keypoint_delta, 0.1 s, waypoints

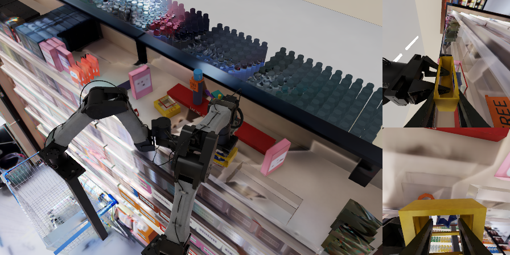R 112 918 679, 6 100 7, 84 -2 -55, 47. L 55 918 682, 95 3 -30, -8 99 -13, 36. Camera 1023, 0 75 66, 100 0 0

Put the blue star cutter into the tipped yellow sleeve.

R511452507496500501504500497 L500498502504466507498537498
